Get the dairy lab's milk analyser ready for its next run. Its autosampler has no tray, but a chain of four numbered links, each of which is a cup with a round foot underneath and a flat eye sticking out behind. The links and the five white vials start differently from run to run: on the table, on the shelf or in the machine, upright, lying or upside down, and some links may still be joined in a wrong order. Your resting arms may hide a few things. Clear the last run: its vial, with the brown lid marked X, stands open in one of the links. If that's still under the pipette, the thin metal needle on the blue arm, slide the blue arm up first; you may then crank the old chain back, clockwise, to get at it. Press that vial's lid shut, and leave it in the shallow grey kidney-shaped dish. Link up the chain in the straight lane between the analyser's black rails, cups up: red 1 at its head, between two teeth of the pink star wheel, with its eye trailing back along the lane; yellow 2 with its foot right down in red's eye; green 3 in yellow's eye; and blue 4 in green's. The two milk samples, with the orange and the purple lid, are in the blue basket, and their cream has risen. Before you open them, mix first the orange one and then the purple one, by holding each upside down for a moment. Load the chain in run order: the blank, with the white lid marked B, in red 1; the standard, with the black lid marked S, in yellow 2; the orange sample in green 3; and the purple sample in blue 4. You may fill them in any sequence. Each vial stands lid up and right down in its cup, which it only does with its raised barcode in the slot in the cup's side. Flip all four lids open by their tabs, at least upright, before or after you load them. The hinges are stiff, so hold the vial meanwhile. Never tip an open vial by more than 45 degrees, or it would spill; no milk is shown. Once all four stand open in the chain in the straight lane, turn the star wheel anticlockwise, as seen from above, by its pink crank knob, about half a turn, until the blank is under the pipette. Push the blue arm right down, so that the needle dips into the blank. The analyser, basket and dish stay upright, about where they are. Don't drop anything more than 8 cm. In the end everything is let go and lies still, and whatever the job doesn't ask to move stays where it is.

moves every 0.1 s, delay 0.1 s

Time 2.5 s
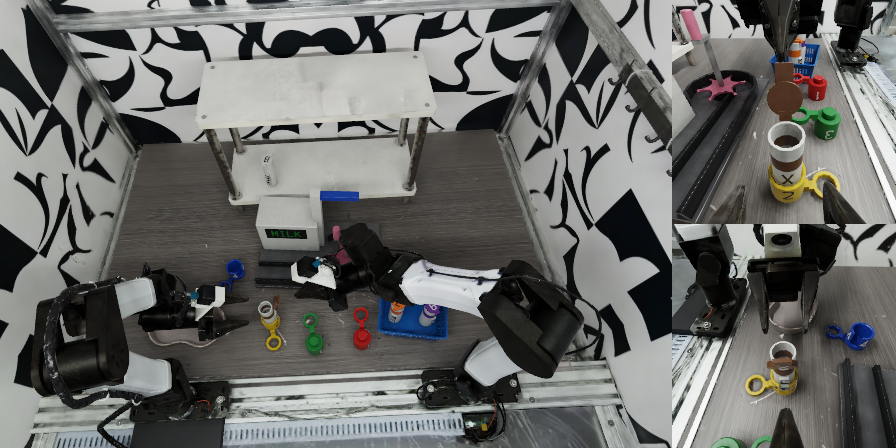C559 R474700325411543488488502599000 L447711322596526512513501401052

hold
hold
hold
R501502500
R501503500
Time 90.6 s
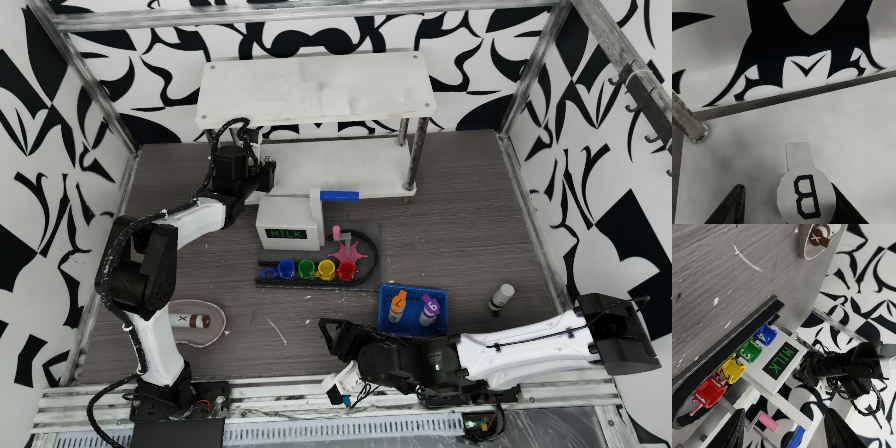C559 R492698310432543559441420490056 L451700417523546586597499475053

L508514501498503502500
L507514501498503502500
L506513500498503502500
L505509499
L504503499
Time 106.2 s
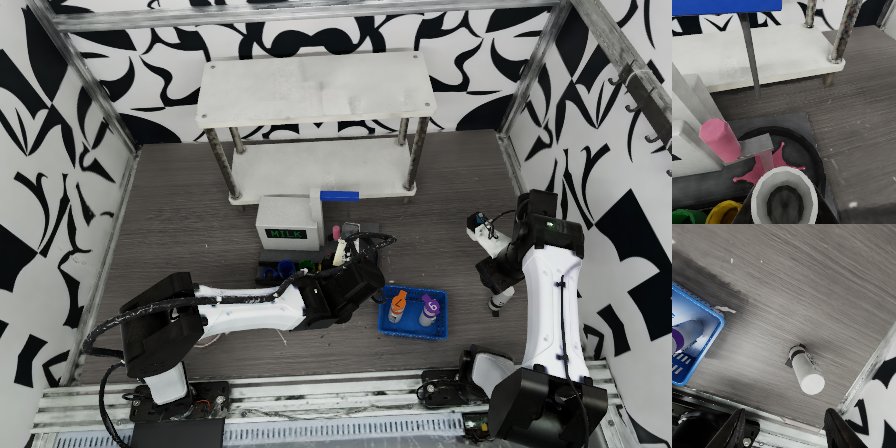C559 R579695333502599517590491543056 L505700353518546587598499480029

R530513494485520505500 L489511499500498504490
R512505495492509503500 L493507500500498503490
R499496497 L497504500
R497494498 L498502501
R496494498
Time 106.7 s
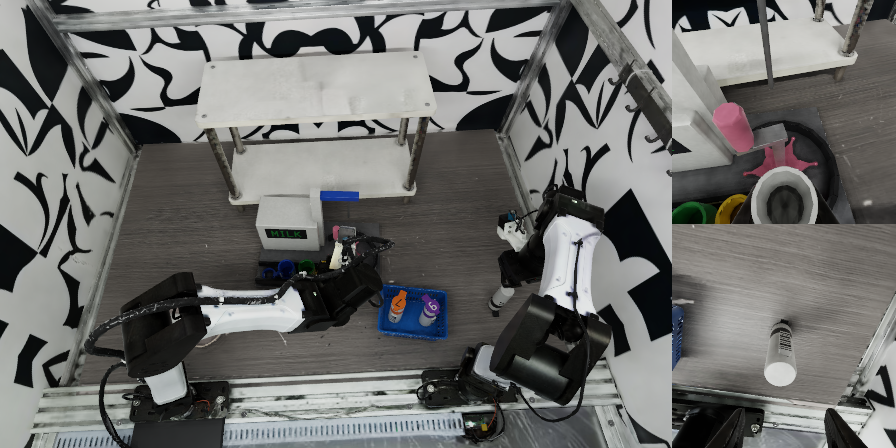C559 R590701332501600500598499521056 L502703353515547587598502482029

R496495497
R496496498
R497498498
R497498499
R498499500
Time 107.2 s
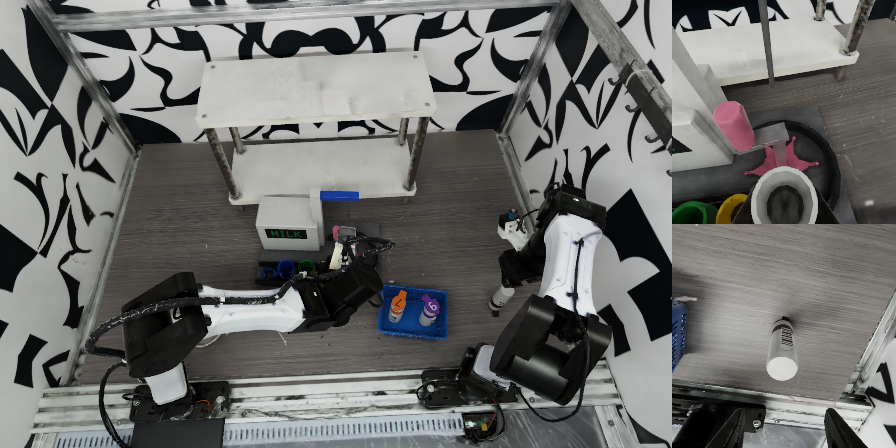C559 R590700332501600499598500521056 L502703353515547587598502483029

hold
R499500502
R499500502
L501501500
L501504499
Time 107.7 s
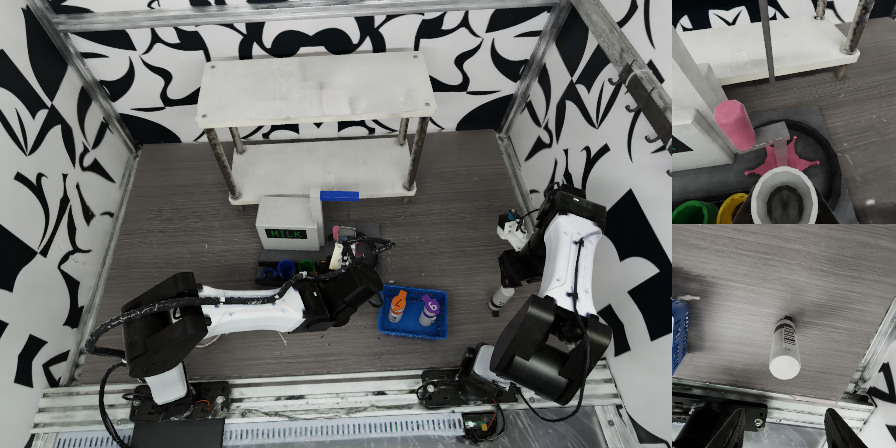C559 R589700331500600499598500521056 L502703353514547587598502483029

L500506499
L500508500
L500510499499500499490
L500510500
L500511500
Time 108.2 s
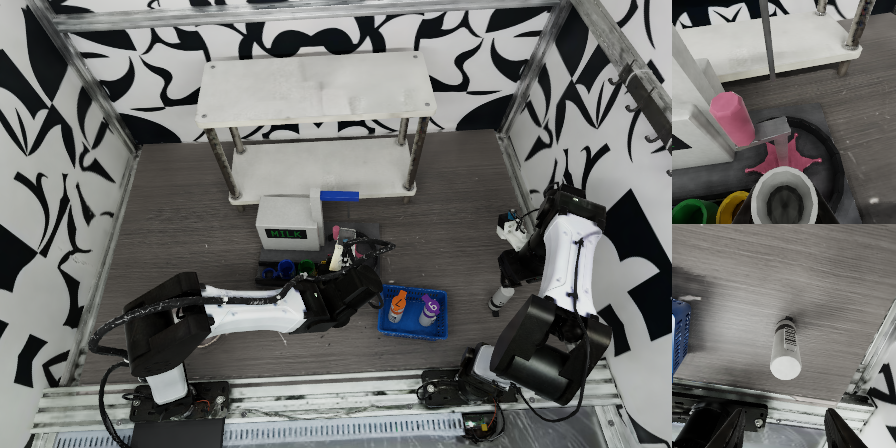C559 R589700331500600499598501521056 L502705352514547587598503483029

L500512500
L501512499
L501512499
L501512499
L501510499
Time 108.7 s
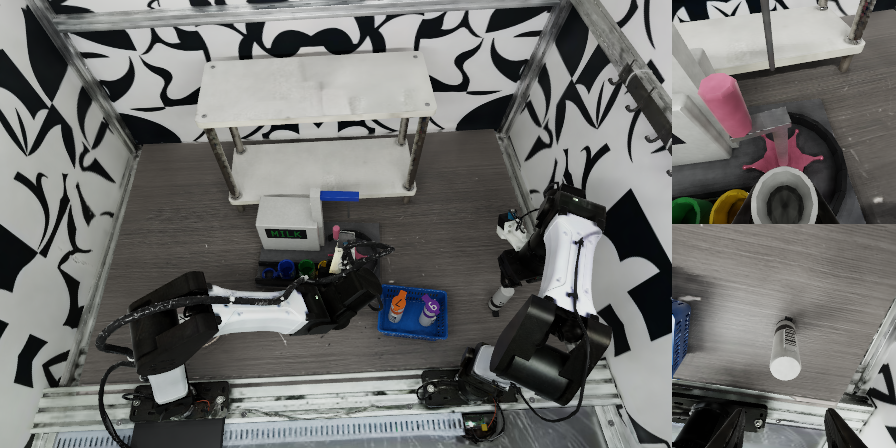C559 R589700332500600499598500521056 L502708352514547587598503483029

L501511499
L501511499
L501510500
L501510500
L501511499
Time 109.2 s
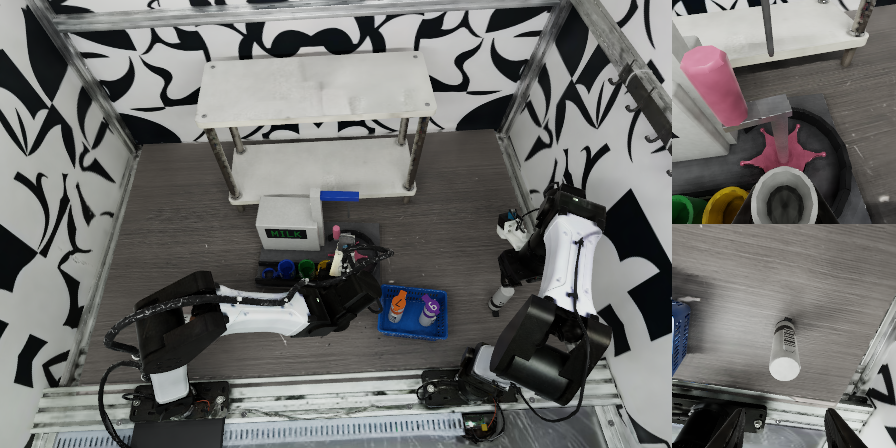C559 R589700332500600500598500521056 L502711352514548587598503483029

L501510499
L501508499
L501505500
L501505499
L500505499
